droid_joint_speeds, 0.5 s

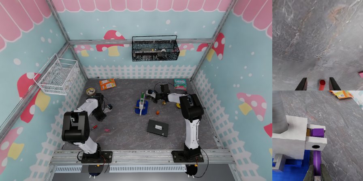R joints 14 124 77 1 -49 -53, 457 -60 52, 24 84 -48, 96 -16 21, 11. L joints 0 94 58 -58 -6 45, 258 326 40, -6 11 -99, -71 -71 -3, 33. Camera -125 46 876, 63 -1 -78, -1 -100 0

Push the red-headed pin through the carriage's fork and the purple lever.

[0.00, 0.00, 0.00, 0.00, 0.00, 0.00, 1.00, 0.07, -0.04, -0.06, -0.06, -0.08, 0.14, 0.64]
